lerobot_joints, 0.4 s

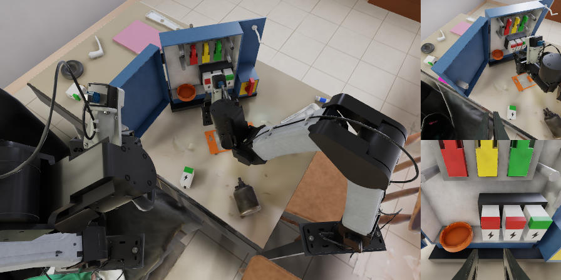R joints 50 115 54 43 38 11, 400 5 104, 95 18 -24, 18 -98 0, 30. L joints -78 54 73 -80 -50 -55, 160 175 302, 81 -15 -57, -17 -99 2, 7. Camera -60 53 693, 46 -5 -88, -6 -100 2
{"right_j1.pos": 50.2, "right_j2.pos": 115.2, "right_j3.pos": 53.9, "right_j4.pos": 43.2, "right_j5.pos": 38.2, "right_j6.pos": 11.2, "right_grip.pos": 33, "left_j1.pos": -78.1, "left_j2.pos": 53.7, "left_j3.pos": 72.6, "left_j4.pos": -79.7, "left_j5.pos": -49.5, "left_j6.pos": -55.0, "left_grip.pos": 8}

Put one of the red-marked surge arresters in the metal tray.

{"right_j1.pos": 48.7, "right_j2.pos": 117.2, "right_j3.pos": 56.7, "right_j4.pos": 42.7, "right_j5.pos": 36.7, "right_j6.pos": 10.5, "right_grip.pos": 33, "left_j1.pos": -78.1, "left_j2.pos": 53.7, "left_j3.pos": 72.6, "left_j4.pos": -79.7, "left_j5.pos": -49.5, "left_j6.pos": -55.0, "left_grip.pos": 7}
